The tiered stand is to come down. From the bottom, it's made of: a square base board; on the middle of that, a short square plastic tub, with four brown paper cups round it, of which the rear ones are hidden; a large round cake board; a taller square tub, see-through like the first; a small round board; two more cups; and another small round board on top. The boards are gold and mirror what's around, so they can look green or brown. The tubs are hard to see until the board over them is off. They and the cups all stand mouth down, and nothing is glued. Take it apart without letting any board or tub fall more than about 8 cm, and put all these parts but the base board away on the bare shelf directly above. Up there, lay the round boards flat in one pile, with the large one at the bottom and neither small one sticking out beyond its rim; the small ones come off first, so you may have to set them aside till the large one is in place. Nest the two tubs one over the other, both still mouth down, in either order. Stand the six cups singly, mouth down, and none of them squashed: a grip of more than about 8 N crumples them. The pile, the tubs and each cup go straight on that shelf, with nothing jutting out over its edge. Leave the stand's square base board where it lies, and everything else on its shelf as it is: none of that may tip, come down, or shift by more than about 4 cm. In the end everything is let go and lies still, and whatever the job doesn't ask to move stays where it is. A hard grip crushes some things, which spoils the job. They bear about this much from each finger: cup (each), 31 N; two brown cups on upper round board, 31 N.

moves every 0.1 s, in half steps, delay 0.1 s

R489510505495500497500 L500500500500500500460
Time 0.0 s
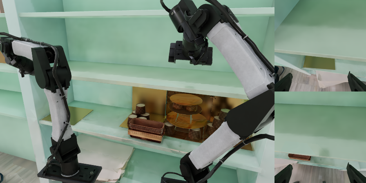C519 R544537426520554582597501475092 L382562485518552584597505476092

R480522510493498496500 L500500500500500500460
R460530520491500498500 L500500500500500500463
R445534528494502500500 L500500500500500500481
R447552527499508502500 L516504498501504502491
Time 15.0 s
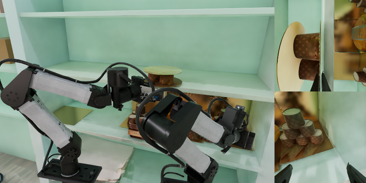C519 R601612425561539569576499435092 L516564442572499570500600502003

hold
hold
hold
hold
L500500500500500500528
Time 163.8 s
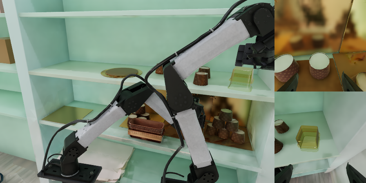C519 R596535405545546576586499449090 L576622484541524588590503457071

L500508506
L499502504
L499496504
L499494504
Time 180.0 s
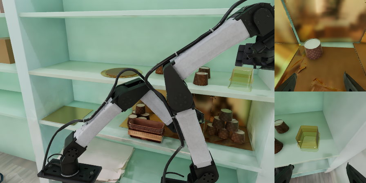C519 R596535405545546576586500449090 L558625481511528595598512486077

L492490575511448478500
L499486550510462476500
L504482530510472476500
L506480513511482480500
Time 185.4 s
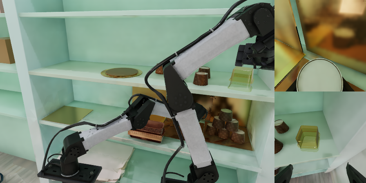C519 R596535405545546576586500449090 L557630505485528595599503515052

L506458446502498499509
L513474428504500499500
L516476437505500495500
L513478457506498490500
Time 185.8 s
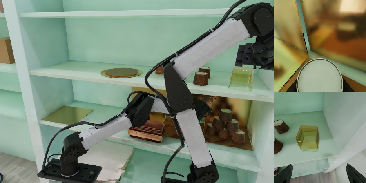C519 R596535405545546576586500449090 L558625497485529595599506513052

L505484480506496490500
L500488494504496493500
L500486494505496495500
L500486494505496496500
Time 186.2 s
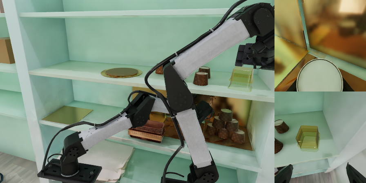C519 R596535405545546576586500449090 L558625496485529594599505514052

L503484495505498495500
L505484496505498495500
L505486496
L505488496
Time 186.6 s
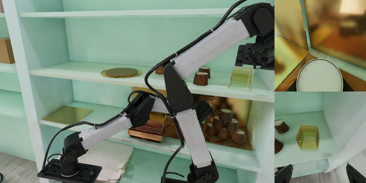C519 R596535405545546576586500449090 L558624496484528595599503516052

L505496495
L503498495
L501500498
hold
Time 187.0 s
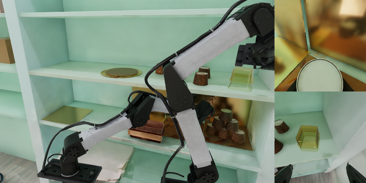C519 R596535405545546576586500449090 L558623495485527595599502515052

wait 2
L503498489500506500500
L506496478499510498500
L502496468497514505500
L498502463496518509500
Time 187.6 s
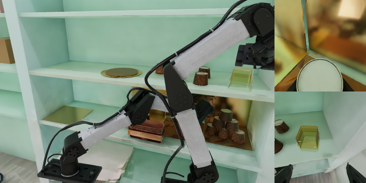C519 R596535405545546576586500449090 L559620493488526596599496513052

L493510454495524512500
L489516445494530516500
L488514429495538518500
L489510416495544520500
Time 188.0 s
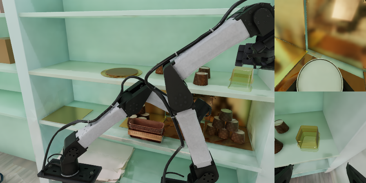C519 R596535405545546576586500449090 L558617485500523597600492502052

L486506400498554521500
L485506388498560523500
L484506369501570525500
L485504357503576524500
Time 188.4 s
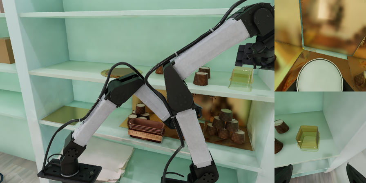C519 R596535405545546576586500449090 L554612467525521595597491476052

L484498347505582524500
L481492343506584521500
L473478352508580521500
L465468360507576519500
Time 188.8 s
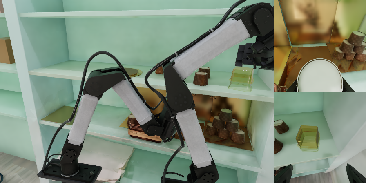C519 R596535405545546576586500449090 L548604443558519579581496442052

L457442385508564514500
L450424404507552510500
L443398439507534504500
L440378465508522500500
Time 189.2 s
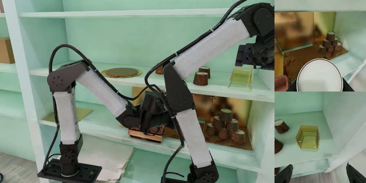C519 R596535405545546576586500449090 L539586429576518563564498423052

L439376490508512500500
L444372501506508498500
L449370518506504498500
L451376532504500499500
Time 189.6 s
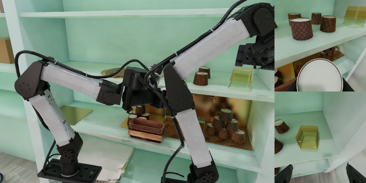C519 R596535405545546576586500449090 L525563429577515562563499422052

L466410557502496506500
L483440571499496511500
L494452591498496509500
L502446603499496502500
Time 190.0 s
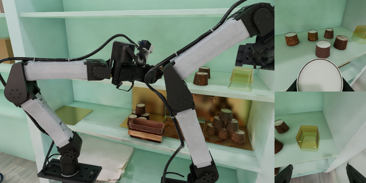C519 R596535405545546576586500449090 L516546442570515570571499429052

L512468609495498505500
L521496606493500512500
L534536590492504517500
L540558576492508517500
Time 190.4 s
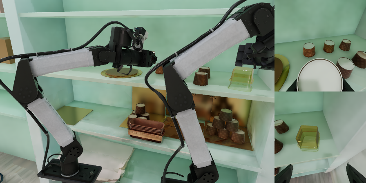C519 R596535405545546576586500449090 L513539461563517576577497437052

L542574553494510514500
L542578540496510509500
L540600524492510517500
L538630518487510527500
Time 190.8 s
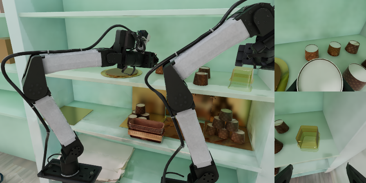C519 R596535405545546576586500449090 L516544467563517576577497436052

L533610514488508524500
L524580510492508517500
L519554507495508512500
L517552508495508512500
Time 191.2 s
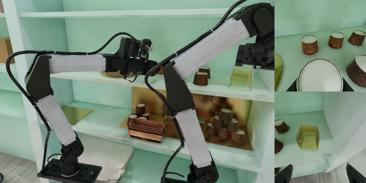C519 R596535405545546576586500449090 L518552468563523575577499436052

L517550508495508512500
L517550508495506512500
L516544506495506512500
L511530503496504507500
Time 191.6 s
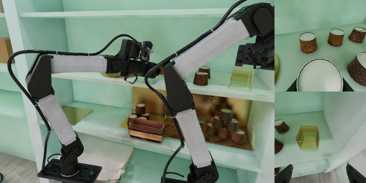C519 R596535405545546576586500449090 L519556468563526573575501434052

L503512503
L501504502
hold
hold
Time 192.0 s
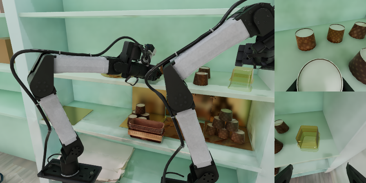C519 R596535405545546576586500449090 L520558469564528572574501433052

hold
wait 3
L500500500500500500526
L498500501500500500526
L500500500500500500513
